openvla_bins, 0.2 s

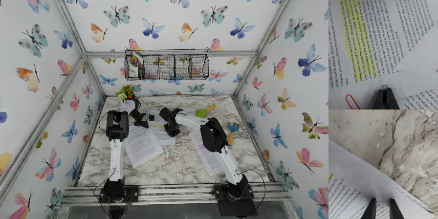R 46 177 965, -6 60 80, 61 65 -45, 20. L -127 123 1006, 50 67 55, -26 72 -64, 7. Camera 873, 0 -63 -77

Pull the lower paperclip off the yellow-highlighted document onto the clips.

128 128 128 128 128 128 53 127 128 128 129 128 128 7
